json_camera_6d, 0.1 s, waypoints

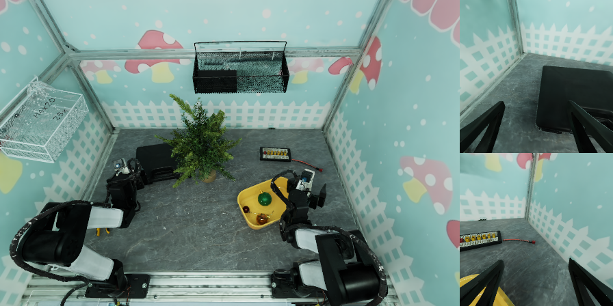R 306 112 846, 57 -56 61, 82 29 -50, 91. L -412 78 914, -33 -54 78, 94 -27 21, 91. Camera 873, 0 -63 -78
{"right": {"position": [0.306, 0.112, 0.846], "rotation": [-0.105, -0.779, -0.619, 0.818, 0.287, -0.499], "gripper": 0.091}, "left": {"position": [-0.412, 0.078, 0.914], "rotation": [-0.093, -0.800, -0.593, 0.939, -0.269, 0.214], "gripper": 0.091}}

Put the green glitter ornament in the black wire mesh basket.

{"right": {"position": [0.252, 0.145, 0.845], "rotation": [0.033, -0.893, -0.449, 0.855, 0.258, -0.450], "gripper": 0.091}, "left": {"position": [-0.412, 0.078, 0.914], "rotation": [-0.093, -0.800, -0.593, 0.939, -0.269, 0.214], "gripper": 0.091}}
